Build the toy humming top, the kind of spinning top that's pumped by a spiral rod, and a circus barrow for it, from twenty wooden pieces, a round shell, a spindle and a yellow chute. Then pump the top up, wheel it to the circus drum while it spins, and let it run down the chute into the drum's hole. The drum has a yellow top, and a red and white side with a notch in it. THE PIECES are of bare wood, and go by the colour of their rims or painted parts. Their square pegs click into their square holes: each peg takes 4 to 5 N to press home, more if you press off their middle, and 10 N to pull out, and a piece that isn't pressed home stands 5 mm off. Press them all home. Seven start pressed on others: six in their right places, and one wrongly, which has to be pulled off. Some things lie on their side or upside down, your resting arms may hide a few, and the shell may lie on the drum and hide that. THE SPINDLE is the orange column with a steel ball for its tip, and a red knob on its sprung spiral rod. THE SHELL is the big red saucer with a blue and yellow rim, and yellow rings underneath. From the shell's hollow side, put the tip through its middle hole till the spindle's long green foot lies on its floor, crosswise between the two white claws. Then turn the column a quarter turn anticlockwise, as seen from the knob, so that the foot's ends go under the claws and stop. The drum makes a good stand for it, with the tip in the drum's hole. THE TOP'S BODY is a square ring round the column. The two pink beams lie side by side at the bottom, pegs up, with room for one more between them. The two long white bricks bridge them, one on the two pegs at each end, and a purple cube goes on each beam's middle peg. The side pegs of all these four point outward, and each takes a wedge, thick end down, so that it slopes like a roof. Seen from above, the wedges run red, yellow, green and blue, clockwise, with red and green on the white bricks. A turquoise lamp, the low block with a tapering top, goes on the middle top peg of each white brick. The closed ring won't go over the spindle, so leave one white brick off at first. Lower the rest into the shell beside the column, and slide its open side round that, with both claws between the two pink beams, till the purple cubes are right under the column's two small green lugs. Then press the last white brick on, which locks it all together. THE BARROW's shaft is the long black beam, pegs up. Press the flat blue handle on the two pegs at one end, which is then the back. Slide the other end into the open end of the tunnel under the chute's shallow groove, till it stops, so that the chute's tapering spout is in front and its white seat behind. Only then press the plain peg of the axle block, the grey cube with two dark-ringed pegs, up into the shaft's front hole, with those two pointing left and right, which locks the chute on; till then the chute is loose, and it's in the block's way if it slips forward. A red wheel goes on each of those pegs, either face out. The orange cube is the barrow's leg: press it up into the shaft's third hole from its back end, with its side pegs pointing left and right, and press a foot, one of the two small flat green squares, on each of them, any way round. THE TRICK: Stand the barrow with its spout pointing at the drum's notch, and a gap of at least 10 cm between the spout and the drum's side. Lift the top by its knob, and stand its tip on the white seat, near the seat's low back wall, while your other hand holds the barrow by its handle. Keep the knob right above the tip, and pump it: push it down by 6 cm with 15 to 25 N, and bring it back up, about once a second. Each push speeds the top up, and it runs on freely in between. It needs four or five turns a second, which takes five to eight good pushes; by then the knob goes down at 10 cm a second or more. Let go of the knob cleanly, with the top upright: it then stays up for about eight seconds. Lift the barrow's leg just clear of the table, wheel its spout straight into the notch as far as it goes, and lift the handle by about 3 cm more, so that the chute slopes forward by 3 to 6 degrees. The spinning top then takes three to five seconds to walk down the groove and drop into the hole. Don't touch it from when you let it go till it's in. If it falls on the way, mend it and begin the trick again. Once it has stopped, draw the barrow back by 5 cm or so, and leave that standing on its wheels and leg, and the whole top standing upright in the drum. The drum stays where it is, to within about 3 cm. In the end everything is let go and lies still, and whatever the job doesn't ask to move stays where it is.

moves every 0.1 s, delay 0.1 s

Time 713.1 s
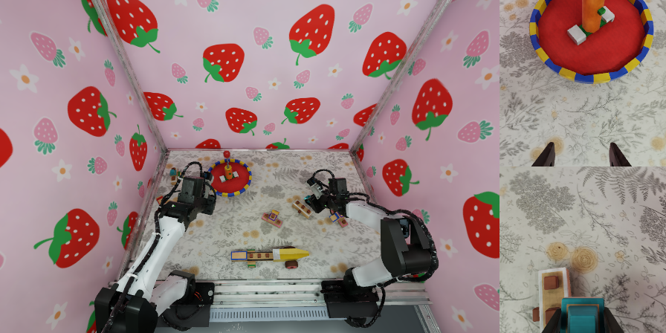C551 R569711370460575553579499561030 L461682354517577562597500474043

R486499486502491503490
R487500486502492503490
R487500486502492503490
R488500487502493503490
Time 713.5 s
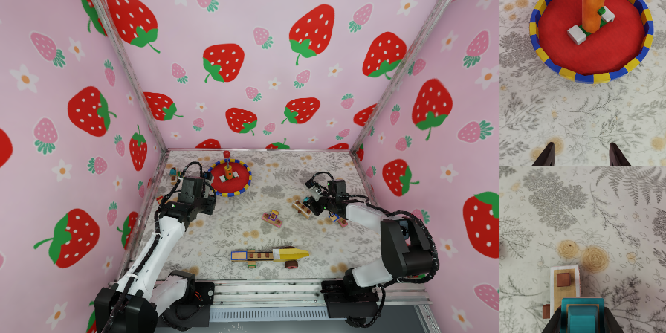C551 R567712368457574552576499565030 L461682354517577562597500474043

R490498489502494503490
R491496491502495503490
R492495492502495502490
R492495492501496502490
